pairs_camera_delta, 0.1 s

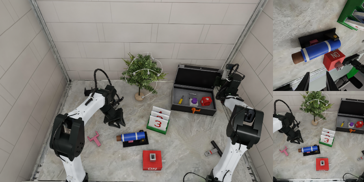R 523 -102 1004, 15 -61 78, -99 -12 10, 0. L -82 186 872, 45 69 56, 89 -34 -29, 30. Camera 922, 1 -65 -76

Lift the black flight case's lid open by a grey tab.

R: position x=-3 y=-18 z=+5 rotation rx=+1.4 ry=-0.1 rz=+0.7 | L: grip=+1
